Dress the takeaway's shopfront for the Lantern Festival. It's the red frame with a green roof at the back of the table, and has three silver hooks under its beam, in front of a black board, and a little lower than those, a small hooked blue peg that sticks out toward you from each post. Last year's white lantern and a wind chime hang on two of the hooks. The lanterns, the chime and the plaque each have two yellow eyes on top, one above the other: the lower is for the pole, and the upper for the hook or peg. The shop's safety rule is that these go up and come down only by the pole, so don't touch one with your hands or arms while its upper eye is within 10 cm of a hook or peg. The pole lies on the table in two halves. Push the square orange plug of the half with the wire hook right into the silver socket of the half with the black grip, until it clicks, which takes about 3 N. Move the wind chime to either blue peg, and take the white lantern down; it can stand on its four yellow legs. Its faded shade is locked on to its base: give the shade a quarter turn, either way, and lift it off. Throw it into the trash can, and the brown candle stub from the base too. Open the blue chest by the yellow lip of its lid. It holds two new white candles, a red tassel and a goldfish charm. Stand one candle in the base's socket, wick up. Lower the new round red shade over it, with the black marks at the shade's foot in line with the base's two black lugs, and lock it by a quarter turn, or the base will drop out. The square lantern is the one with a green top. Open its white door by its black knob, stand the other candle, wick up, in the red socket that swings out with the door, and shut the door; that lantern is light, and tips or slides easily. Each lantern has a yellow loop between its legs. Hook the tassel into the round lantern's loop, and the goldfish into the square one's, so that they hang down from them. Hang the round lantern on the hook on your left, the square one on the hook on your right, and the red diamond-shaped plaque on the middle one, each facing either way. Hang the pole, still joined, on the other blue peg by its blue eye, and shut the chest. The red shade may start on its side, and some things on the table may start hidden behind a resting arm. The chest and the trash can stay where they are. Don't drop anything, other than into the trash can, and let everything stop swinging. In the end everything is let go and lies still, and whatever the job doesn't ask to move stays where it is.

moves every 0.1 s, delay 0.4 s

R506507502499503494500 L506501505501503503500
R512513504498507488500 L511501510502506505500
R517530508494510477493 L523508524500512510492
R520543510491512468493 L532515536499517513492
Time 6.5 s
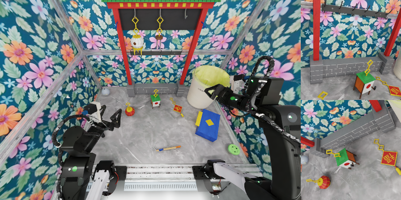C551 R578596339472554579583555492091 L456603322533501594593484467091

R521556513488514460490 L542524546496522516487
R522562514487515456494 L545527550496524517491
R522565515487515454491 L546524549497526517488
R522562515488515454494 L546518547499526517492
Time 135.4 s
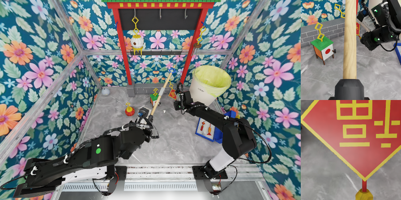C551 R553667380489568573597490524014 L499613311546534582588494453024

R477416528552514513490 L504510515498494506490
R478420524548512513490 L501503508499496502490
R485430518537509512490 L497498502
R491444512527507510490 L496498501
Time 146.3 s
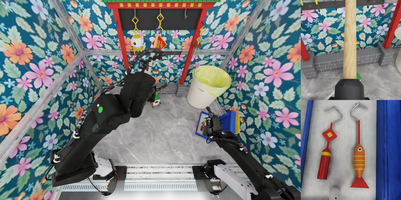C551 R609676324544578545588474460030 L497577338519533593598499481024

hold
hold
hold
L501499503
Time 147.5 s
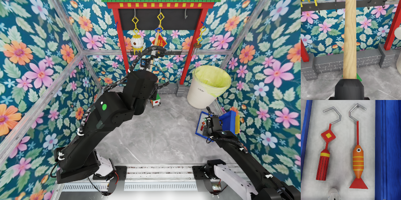C551 R609676324544577545588474460030 L499577341517533593598500482024

L503503508
L502502507
L501500505
L500498503
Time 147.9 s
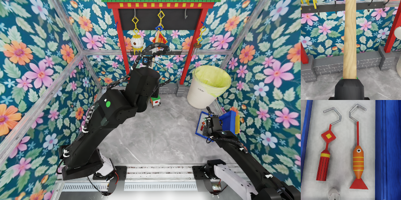C551 R609676324544577545588474460030 L500576343517532593599499483024

L500498502
L500498501
hold
hold
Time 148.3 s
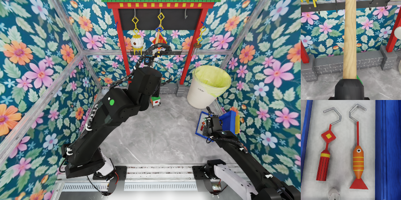C551 R609676324544577545588474460030 L501577344515533593599500484024

hold
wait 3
L502502504500499500490
L502504507
L501507508499498501490
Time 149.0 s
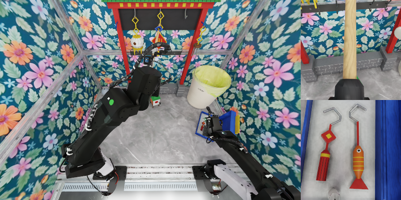C551 R609676324544577545588474460030 L500577345515532593599499484024

L500509506498498502490
L501510504498499503490
L499511501497499503490
L497512499497499503490
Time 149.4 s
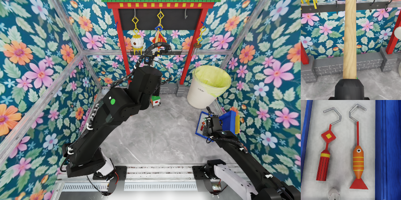C551 R609676324544577545588474460030 L501577346515532594599499485024

L496513498497499504490
L497513497497499504490
L495507496
L494503496
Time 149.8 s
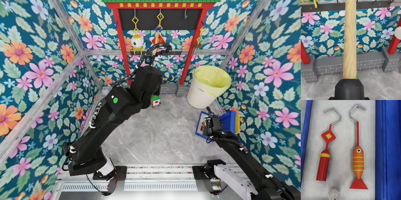C551 R609676324544577545588474460030 L501578347514533593599500486024

L494503496
L494503496
L494502496
L494501496
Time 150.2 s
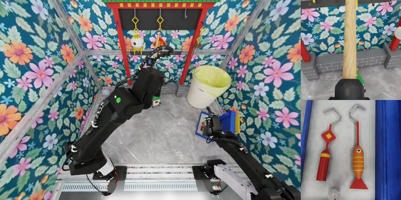C551 R609676324544577545588474460030 L501581348513535593599502486024

L495499496
L495500496
L497501498
L499502499
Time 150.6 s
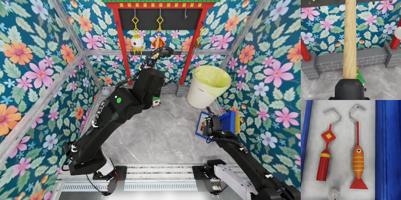C551 R609676324544577545588474460030 L501582348512535593599503486024

L500502500
L501502500
hold
hold
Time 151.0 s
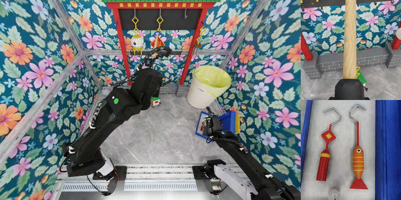C551 R609676324544577545588474460030 L500581347512535593599503487024

hold
hold
hold
hold
